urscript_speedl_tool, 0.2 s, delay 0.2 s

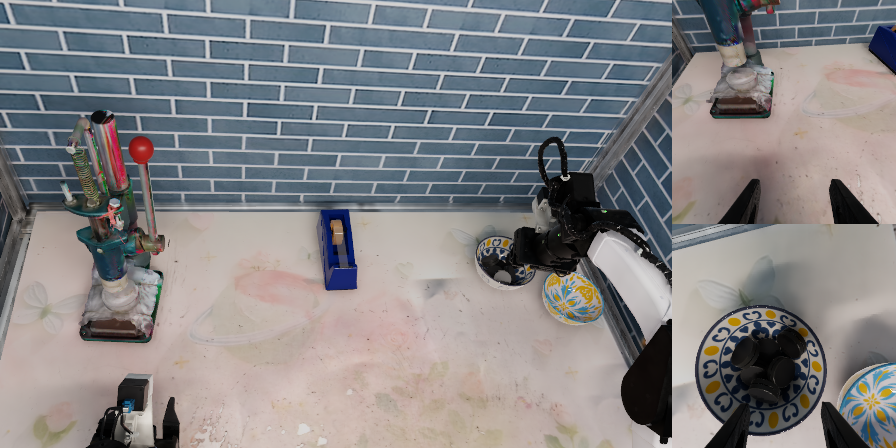R 480 788 607, 4 91 41, 99 0 -11, 52. L -146 785 287, 0 39 92, 100 -1 1, 52. Camera 888, 11 77 63, 99 -14 0

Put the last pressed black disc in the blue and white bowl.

speedl(in_tool([-0.088, -0.005, -0.076, 0.01, 0.03, 0.05]), a=5) # right
rq_move(75) # right
speedl(in_tool([0.000, 0.000, 0.000, 0.00, 0.00, 0.00]), a=5) # left
rq_move(117) # left
